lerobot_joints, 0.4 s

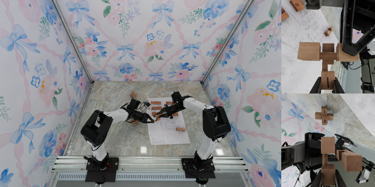R joints 17 106 70 -49 -69 57, 280 -59 138, -23 90 -36, -70 -42 -58, 18. L joints -32 101 54 -5 57 -17, 252 -17 104, -16 -89 -42, -49 -30 82, 18. Camera -123 67 879, 63 0 -78, 0 -100 1
{"right_j1.pos": 16.6, "right_j2.pos": 105.8, "right_j3.pos": 70.2, "right_j4.pos": -49.2, "right_j5.pos": -68.5, "right_j6.pos": 56.7, "right_grip.pos": 19, "left_j1.pos": -31.5, "left_j2.pos": 100.7, "left_j3.pos": 54.2, "left_j4.pos": -5.0, "left_j5.pos": 57.4, "left_j6.pos": -17.1, "left_grip.pos": 19}

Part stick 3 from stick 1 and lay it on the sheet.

{"right_j1.pos": 13.2, "right_j2.pos": 102.7, "right_j3.pos": 77.1, "right_j4.pos": -58.6, "right_j5.pos": -59.8, "right_j6.pos": 29.2, "right_grip.pos": 5, "left_j1.pos": -31.5, "left_j2.pos": 100.7, "left_j3.pos": 54.2, "left_j4.pos": -5.0, "left_j5.pos": 57.4, "left_j6.pos": -17.1, "left_grip.pos": 5}
